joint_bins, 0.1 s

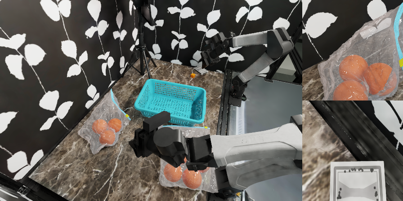R joints -33 68 40 -25 0 1, 234 -460 71, 50 -33 -80, -56 -83 -1, 74. L joints 20 63 36 6 34 28, 351 354 174, 92 -26 -28, -33 -90 -26, 39. Camera 169 593 677, 31 -64 -70, -90 -45 0

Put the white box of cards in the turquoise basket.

128 127 128 128 129 128 255 128 128 128 128 128 128 134
